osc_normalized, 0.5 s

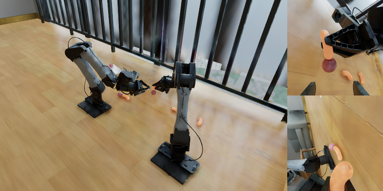R 311 94 90, -35 85 -39, 13 -37 -92, 20. L 223 94 114, 85 -37 -37, 4 -66 75, 55. Camera -545 -564 788, 61 54 -58, 67 -75 1

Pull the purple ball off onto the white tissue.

[0.003, 0.002, 0.002, 0.028, 0.040, -0.038, 1.00, -0.012, -0.039, 0.001, -0.020, -0.020, 0.004, -0.19]
